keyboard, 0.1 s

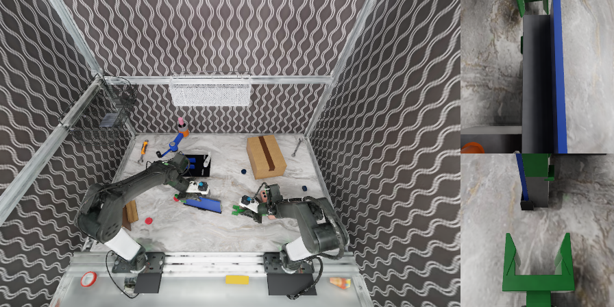R 63 854 314, -82 56 10, 16 7 98, 12. L -134 776 352, 60 79 -14, -24 0 -97, 22. Camera 883, 0 79 62, 100 -1 0

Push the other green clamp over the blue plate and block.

R> a5 s5 e1 x12 L> x11
